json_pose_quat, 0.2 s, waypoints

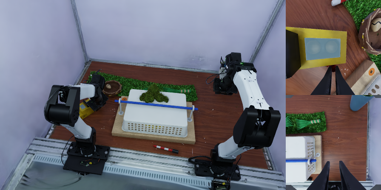R 292 -294 225, 43 0 -90, 0 -100 0, 26. L 263 326 49, 41 11 -91, 76 -60 27, 11. Camera -440 -13 882, 70 9 -71, 15 -99 1
{"right": {"position": [0.292, -0.294, 0.225], "rotation": [0.002, -0.975, 0.000, -0.222], "gripper": 0.026}, "left": {"position": [0.263, 0.326, 0.049], "rotation": [0.045, 0.868, 0.447, 0.210], "gripper": 0.011}}

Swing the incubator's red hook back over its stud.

{"right": {"rotation": [0.001, -0.975, 0.000, -0.222]}, "left": {"position": [0.267, 0.323, 0.053], "rotation": [0.161, 0.844, 0.440, 0.259], "gripper": 0.006}}
